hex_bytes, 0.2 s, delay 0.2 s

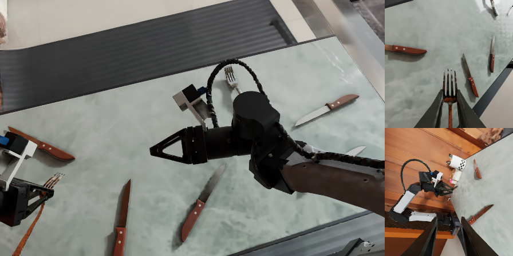R -62 505 207, -99 12 -9, 8 93 35, 43. L -291 563 144, 42 83 37, 89 -30 -34, 25. Camera 701, 0 89 45, 100 0 0

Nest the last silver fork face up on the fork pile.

81A7DC88982B81B8178CB8B996C8075EC9E4602FFF
